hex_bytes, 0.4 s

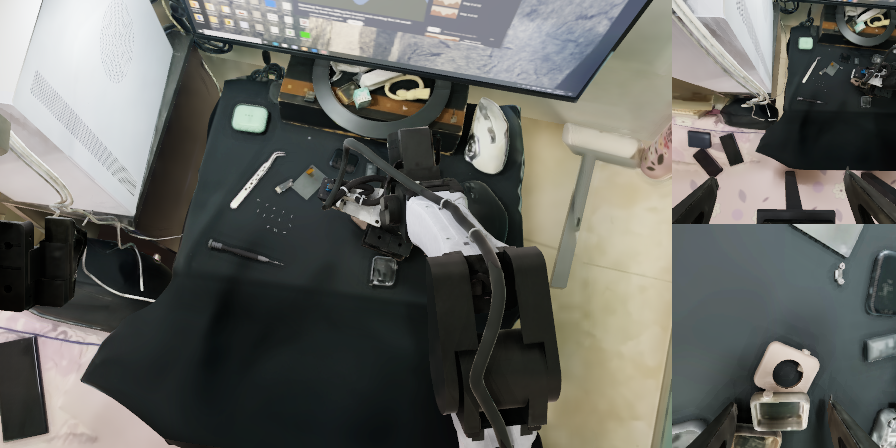R 70 928 279, -19 96 22, 32 -15 94, 61. L -262 512 140, 5 89 46, 100 0 -10, 92. Camera 949, 0 96 28, 100 0 0

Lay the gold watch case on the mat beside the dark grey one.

80080080080080080076F800800800800800800000
